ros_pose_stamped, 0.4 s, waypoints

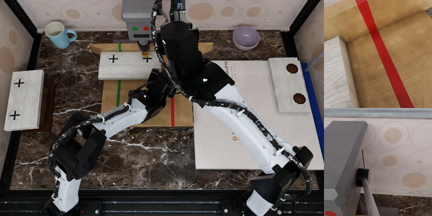R 461 -38 410, 96 9 -26, 9 -100 0, 32. L 473 -18 120, 83 -15 -54, -31 -92 -22, 60. Camera -6 -15 942, 39 1 -92, 0 -100 -1
right_pose: {position: {x: 0.4610, y: -0.0384, z: 0.4104}, orientation: {x: -0.793, y: -0.035, z: -0.607, w: 0.028}}
right_gripper: {position: 0.0318}
left_pose: {position: {x: 0.4727, y: -0.0182, z: 0.1202}, orientation: {x: -0.855, y: 0.195, z: -0.480, w: 0.021}}
left_gripper: {position: 0.0603}

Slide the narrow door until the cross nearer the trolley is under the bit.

right_pose: {position: {x: 0.4610, y: -0.0384, z: 0.4104}, orientation: {x: -0.793, y: -0.034, z: -0.607, w: 0.029}}
right_gripper: {position: 0.0000}
left_pose: {position: {x: 0.4823, y: -0.0004, z: 0.1239}, orientation: {x: -0.851, y: 0.168, z: -0.496, w: 0.048}}
left_gripper: {position: 0.0596}
